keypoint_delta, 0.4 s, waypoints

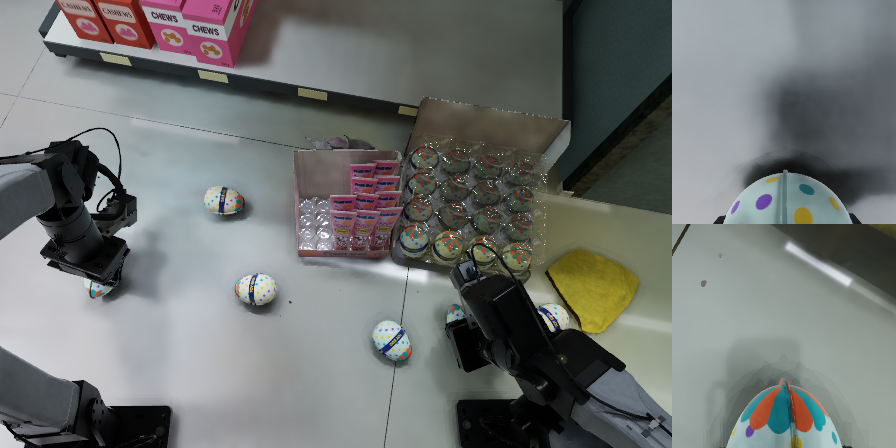R 230 758 147, -13 92 37, 94 -1 34, 49. L -353 758 225, -7 97 -21, 95 -1 -32, 49. Camera 785, 3 92 39, 100 -3 0

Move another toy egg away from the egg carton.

R469454475486499461455504492 L529465512468503499506502540
